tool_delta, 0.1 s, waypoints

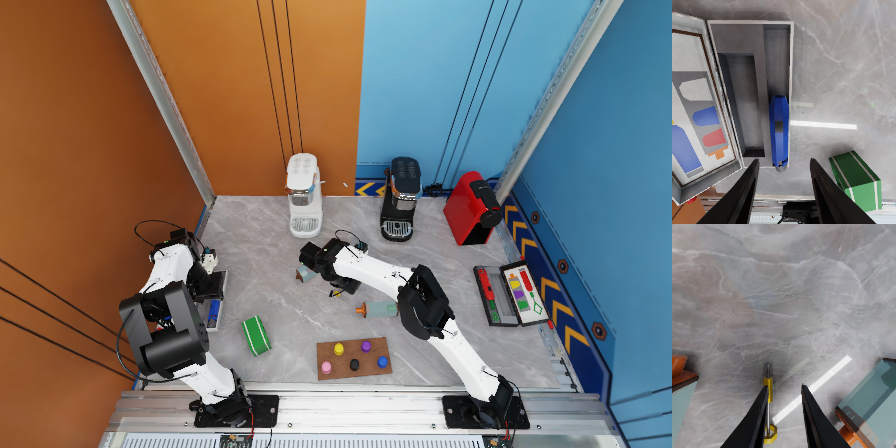R 47 835 472, 33 88 34, 80 -7 -60, 34. L -363 800 393, 1 100 3, 100 -1 7, 52. Camera 877, 0 76 64, 100 0 0

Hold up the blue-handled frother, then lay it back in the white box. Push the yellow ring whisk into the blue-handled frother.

R504485484508503504499 L499495507501498498501
